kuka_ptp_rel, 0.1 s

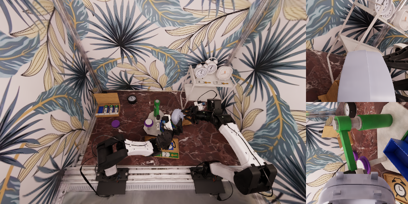R joints 6 68 62 -37 -45 55, 303 -156 260, 43 75 -50, -25 -43 -87, 45. L joints -70 98 51 51 -43 -27, 268 -96 244, 89 -46 1, -41 -76 50, 73. Camera -94 68 887, 62 -3 -79, -1 -100 3

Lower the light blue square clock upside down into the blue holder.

R: PTP_REL {A1 0.01, A2 0.09, A3 0.18, A4 -0.01, A5 0.09, A6 -0.01}
R: GRIP(32.7)
L: PTP_REL {A1 -0.08, A2 0.17, A3 -0.04, A4 0.50, A5 -0.21, A6 0.17}
L: GRIP(57.5)
